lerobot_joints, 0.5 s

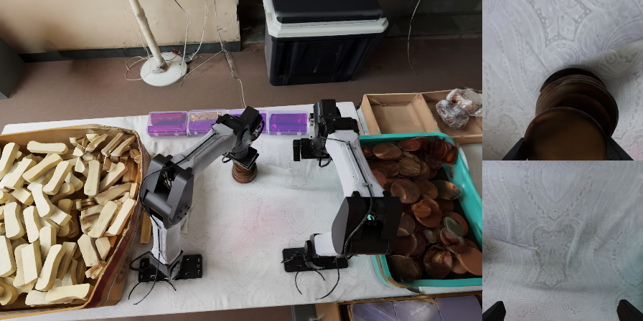R joints -4 84 69 -61 0 0, 306 -249 136, 24 -2 -97, -6 -100 1, 94. L joints -37 113 93 -60 -1 -1, 331 -18 86, 14 -7 -99, -59 -80 -2, 64. Camera -86 -7 872, 47 -1 -88, -6 -100 -2
{"right_j1.pos": -3.6, "right_j2.pos": 84.2, "right_j3.pos": 69.4, "right_j4.pos": -61.0, "right_j5.pos": 0.3, "right_j6.pos": -0.3, "right_grip.pos": 99, "left_j1.pos": -37.4, "left_j2.pos": 113.5, "left_j3.pos": 92.5, "left_j4.pos": -60.4, "left_j5.pos": -1.1, "left_j6.pos": -0.8, "left_grip.pos": 68}

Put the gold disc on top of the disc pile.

{"right_j1.pos": -3.6, "right_j2.pos": 84.2, "right_j3.pos": 69.4, "right_j4.pos": -61.0, "right_j5.pos": 0.3, "right_j6.pos": -0.3, "right_grip.pos": 100, "left_j1.pos": -38.2, "left_j2.pos": 114.0, "left_j3.pos": 92.1, "left_j4.pos": -59.1, "left_j5.pos": 0.3, "left_j6.pos": -0.7, "left_grip.pos": 61}
